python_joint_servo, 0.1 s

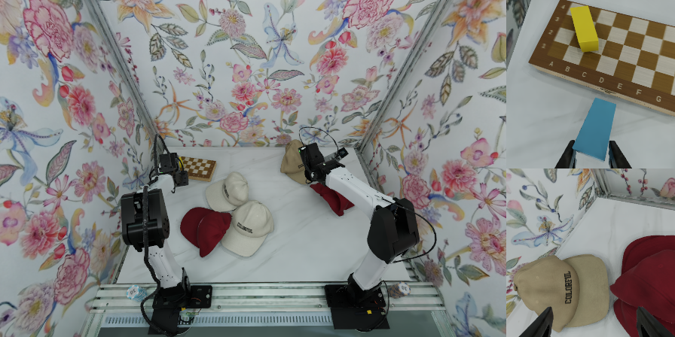R joints 23 100 82 -34 46 72, 444 -240 208, 67 -48 -56, -73 -55 -40, 70. L joints 11 108 70 -14 -1 3, 468 400 85, 61 14 -78, 17 -98 -5, 26. Camera -131 59 877, 64 -1 -77, -1 -100 0
right.servo_j([0.408, 1.752, 1.427, -0.588, 0.794, 1.249])
right.gripper.move(0.070)
left.servo_j([0.188, 1.878, 1.225, -0.243, -0.024, 0.045])
left.gripper.move(0.026)

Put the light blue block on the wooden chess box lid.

left.servo_j([0.136, 1.997, 1.359, -0.289, -0.062, -0.015])
left.gripper.move(0.000)
